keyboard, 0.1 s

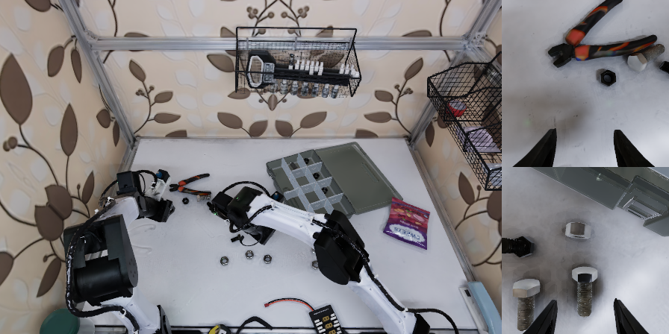R 30 845 436, 30 90 31, 73 0 -68, 53. L -292 826 508, 20 83 51, 93 0 -36, 54. Camera 881, -1 78 63, 100 1 0

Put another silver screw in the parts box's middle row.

R> f3 w1 L> x1
